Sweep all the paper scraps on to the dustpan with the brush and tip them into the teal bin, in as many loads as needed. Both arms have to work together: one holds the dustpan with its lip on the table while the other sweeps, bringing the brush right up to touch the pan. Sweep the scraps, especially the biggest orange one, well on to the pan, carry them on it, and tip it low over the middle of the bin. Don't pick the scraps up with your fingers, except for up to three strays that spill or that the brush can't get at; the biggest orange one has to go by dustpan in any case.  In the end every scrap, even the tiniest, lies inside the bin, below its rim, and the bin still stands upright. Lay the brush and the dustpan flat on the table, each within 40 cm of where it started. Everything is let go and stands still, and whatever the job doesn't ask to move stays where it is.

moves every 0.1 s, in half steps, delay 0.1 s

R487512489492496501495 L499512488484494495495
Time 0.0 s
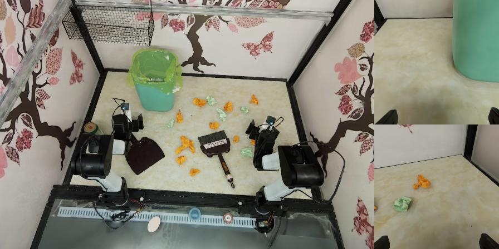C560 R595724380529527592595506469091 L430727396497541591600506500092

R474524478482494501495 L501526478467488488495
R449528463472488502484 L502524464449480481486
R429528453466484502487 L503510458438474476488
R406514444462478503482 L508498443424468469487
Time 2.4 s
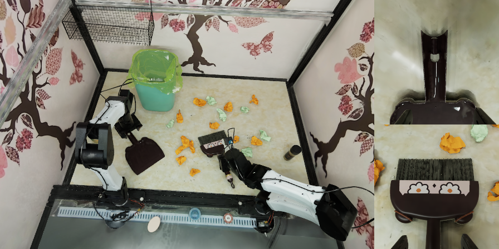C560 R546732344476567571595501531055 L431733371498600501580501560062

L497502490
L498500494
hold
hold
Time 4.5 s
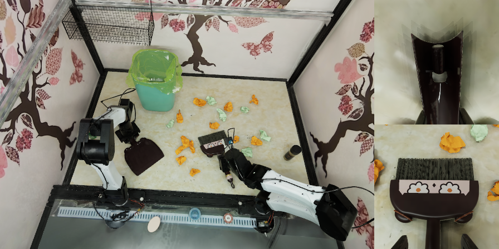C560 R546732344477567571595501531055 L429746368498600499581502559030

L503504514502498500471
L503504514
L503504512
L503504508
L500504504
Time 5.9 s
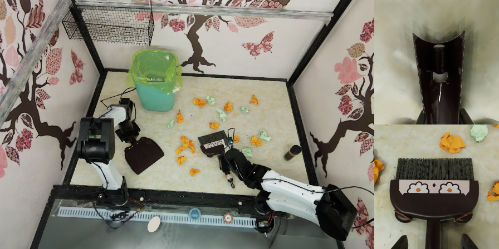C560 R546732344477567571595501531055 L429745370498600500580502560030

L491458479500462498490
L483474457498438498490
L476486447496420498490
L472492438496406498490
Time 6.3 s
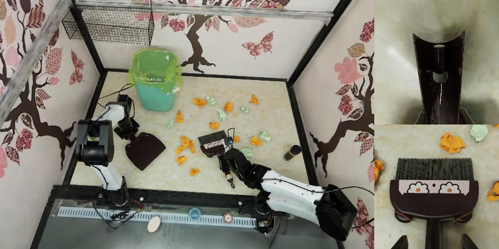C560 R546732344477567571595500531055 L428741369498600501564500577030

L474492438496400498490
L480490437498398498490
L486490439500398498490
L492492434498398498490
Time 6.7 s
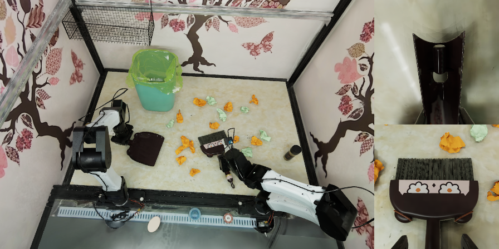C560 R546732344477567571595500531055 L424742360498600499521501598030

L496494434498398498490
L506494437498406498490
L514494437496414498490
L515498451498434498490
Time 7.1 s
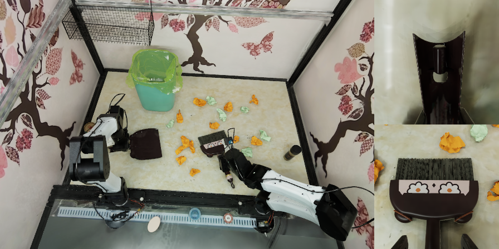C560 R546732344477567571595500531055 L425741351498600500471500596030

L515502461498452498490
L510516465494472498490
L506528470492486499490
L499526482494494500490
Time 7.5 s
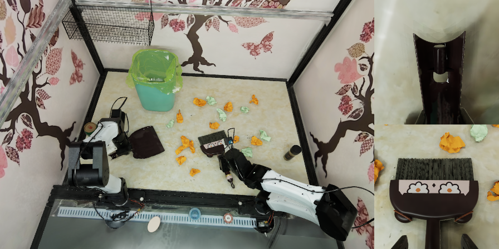C560 R546732344477567571595500531055 L426743348499600498457501590030

L495520490498498500490
L495510492500500500531
L497504488498500500531
L499502484496500500527
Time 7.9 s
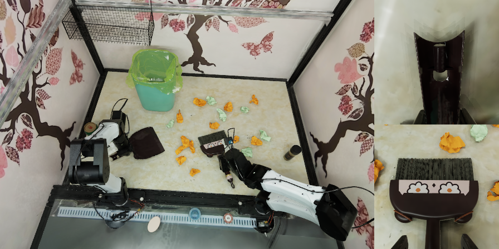C560 R546732344477567571595500531055 L426745349499600499457500590059

L499502480
L499502480
L499502480
L499502480
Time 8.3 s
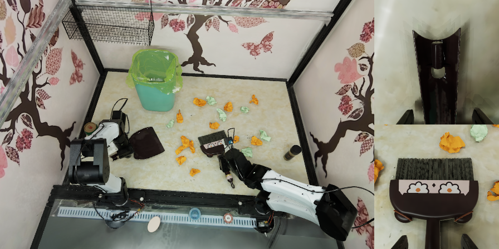C560 R546732344477567571595500531055 L426746348499600499457500590060

L501478480494502498500
L501450482
L501424490498510496500
L504408502502518494500
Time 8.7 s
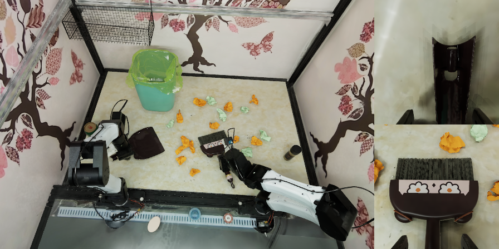C560 R546732344477567571595500531055 L426739346499600498458502591060

L504420506507540489500
L508438501509560485500
L510466495513592481500
L514480499519618479500
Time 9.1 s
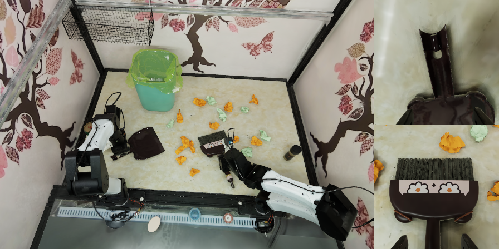C560 R546732344477567571595500531055 L425732347505600501484500599060

L516490503529640478500
L518496501537654478500
L514498501547658479500
L509494507557660480500
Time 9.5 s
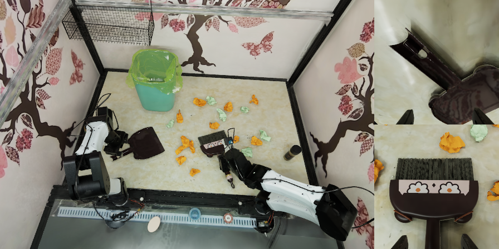C560 R546732344477567571595500531055 L425733347520598505547486587060

L507490516567660484500
L507488522575660487500
L512490525584660490500
L514492529588658492500
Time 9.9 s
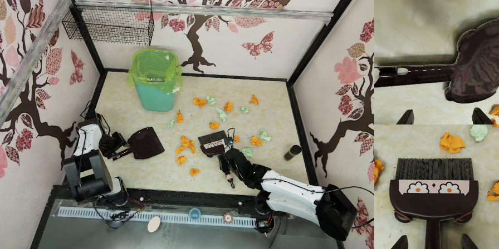C560 R546732344477567571595500531055 L426732350535593514587463532060

L518492529594654496500
L522490531600650497500
L526486524606638499500
L526482522606628501500
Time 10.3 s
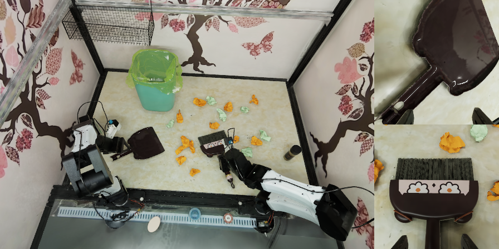C560 R546732344477567571595500531055 L428731352548586520585461466060

L523482516598608501500
L519480515590590504500
L515482513574568501500
L511484513562554500500
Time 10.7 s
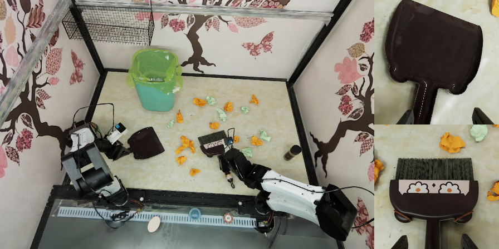C560 R546732344477567571595500531055 L431730351558577527559483421060

L501494512543538507500
L492508505523528513500
L494506504515518509500
L494504506511510507500
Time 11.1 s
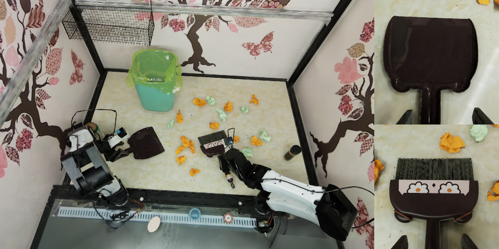C560 R546732344477567571595500531055 L431730350559576528546497411060

L496502506508506503500
L499500508506504502500
L499498508506504502500
L499498508506504500500
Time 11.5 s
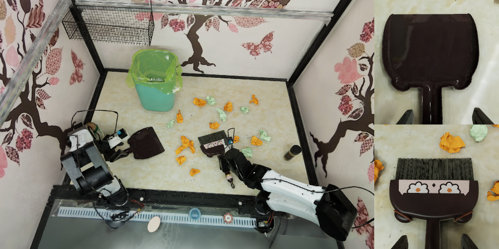C560 R546732344477567571595500531055 L431730350558577528545499411060

L500498506506502500500
L500498506
L500496506
L502496504
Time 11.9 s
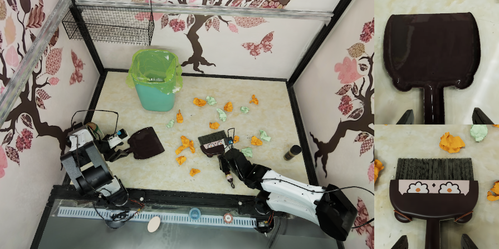C560 R546732344477567571595500531055 L431730351558577528544500410060

L502496502
L502496502
L502496502
L502496502
hold
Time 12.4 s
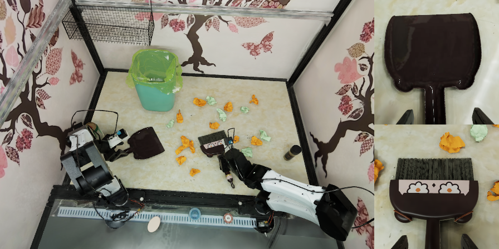C560 R546732344477567571595500531055 L431730351558576529544501410060

hold
hold
R495502508508504505500 L496512504502496502500
R487504515517508511500 L491526509502492502500
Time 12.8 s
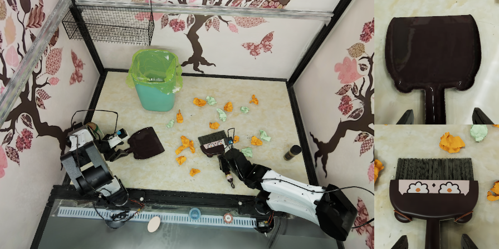C560 R546732344477566572595500530055 L431731351558576530544501410060

R485524513519508513500 L489550513502490502500
R481536511521508515500 L485566517502490502500
R484538507515504511500 L487570515500492500500
R484532507511502511500 L489564515
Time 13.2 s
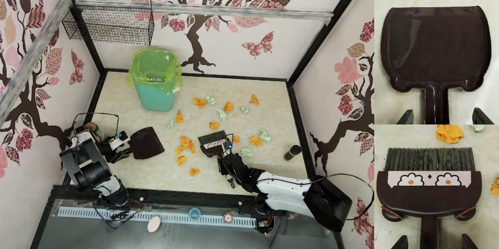C560 R547743343481565573596497528055 L430740352558576531547500412060

R485514509509502511500 L491546513502496502500
R488510507507502508500 L495532508500498500500
R490502503502500506485 L496516506500500500487
R492500499500498504485 L500506504500502502487
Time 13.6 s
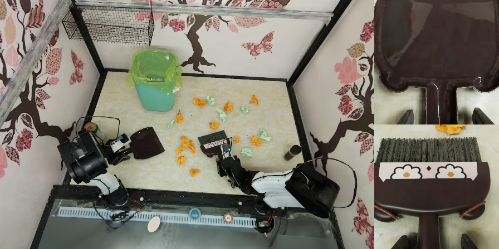C560 R546745344480562575596499527045 L429744353558576531548500412051

R494500496498496502460 L500502502500502502460
R494500496498498502460 L500502502500502502460
R496502496498498502475 L500502502500502502468
R494502496498496502479 L500502502500502502472
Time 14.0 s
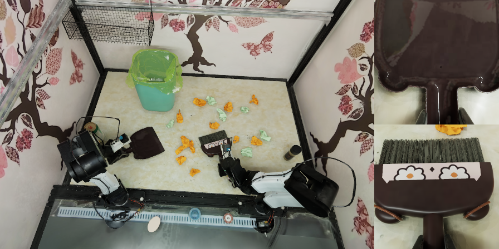C560 R546745344480562575596499527022 L429744353558575531548500412030

R494502496498498502479 L500502502500502502472
R494500496500498502479 L498502502500500502472
R494500496
R496500496
R498500498
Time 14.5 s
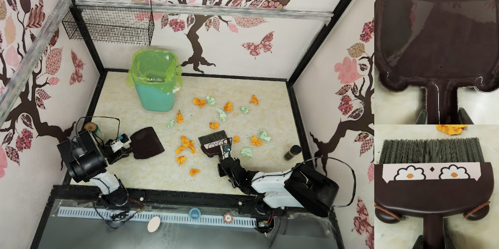C560 R546745344479562575596499528022 L429744353558575531548500412029

R498500498
hold
hold
hold
hold
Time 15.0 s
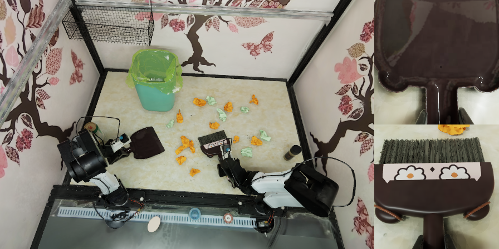C560 R546745343478562575596499528022 L429744353558575532547501412029

hold
R504496496492498497490 L500482498
R509488489483498491490 L500460496498500500490
R515464481473496486490 L501428492498502498490
R518442477465496482490 L507402489
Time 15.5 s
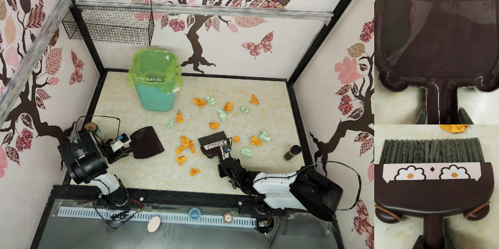C560 R546743342477566572595500530022 L429741353556576532547503412029

R516406475460488479490 L524406476500508494490
R518392467452476473490 L542420461498514494490
R518400465440456468490 L565458429491520493490
R518412463431440464490 L580486408489524491490
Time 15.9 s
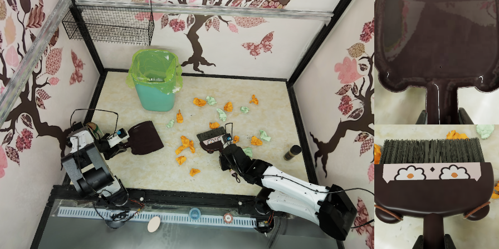C560 R544722343475576560593502536022 L431729352556576532543507410029

R520434471433422464490 L578506407490524495490
R520442475442410468490 L570518411490520497490
R525452482452402473490 L541536447494512504490
R525450488460400477490 L518558475497506510490
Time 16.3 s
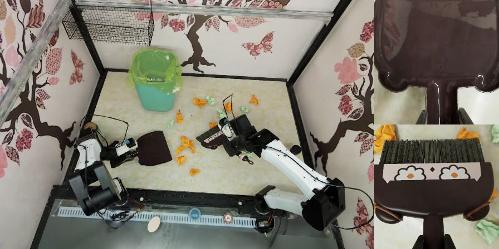C560 R547710348476593529579501562022 L442731340559577525532506406029

R520454495464398476490 L505570488493500511490
R516458497466400476490 L502572494491498509490
R508462501472396474490 L500554496492498505490
R504466506476396472490 L502540494492498503490
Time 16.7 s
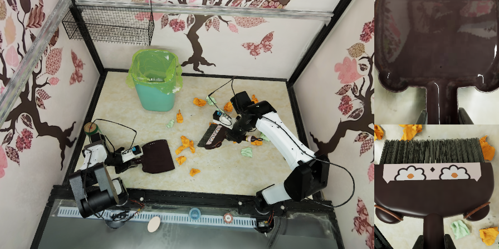C560 R547704356480598507545503590022 L444741337557580520531502405029

R498472506482400475490 L502516498498498500490
R496478506487406481490 L502504500500498498490
R500486498487422485490
R504488496487438489490
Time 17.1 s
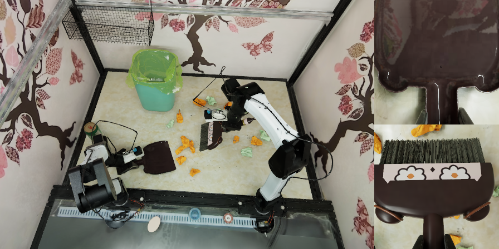C560 R542701364488599498500502600022 L445742337558579519531500405029

R505496512499458490490
R502502532509474491490
R504502524508484493490
R505498516504490496490
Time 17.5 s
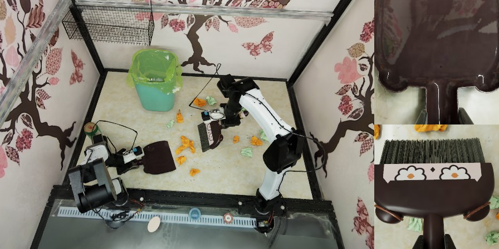C560 R541702368491600502489497599022 L445742337558579519531500405029

R506496502500492496490
R510494495496494496490
R509494491496494496490
R509492489494494496490
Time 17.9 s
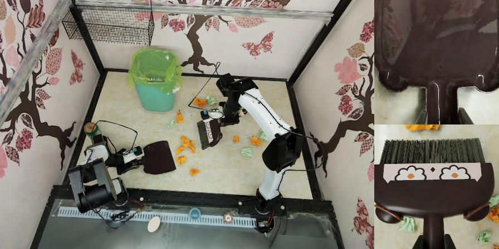C560 R541702370490599503487496599022 L445743337558579519531501405029

R509494489494496496490
R509498489494498496490
R507502489494500496490
R506502494
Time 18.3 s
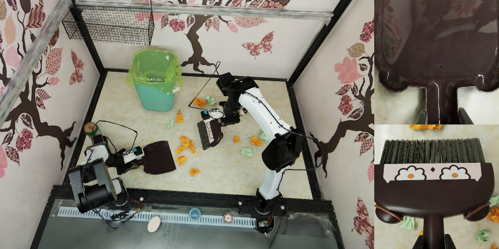C560 R542701369492600501485498599022 L445743337558579519531501405029

R502502498
hold
hold
hold
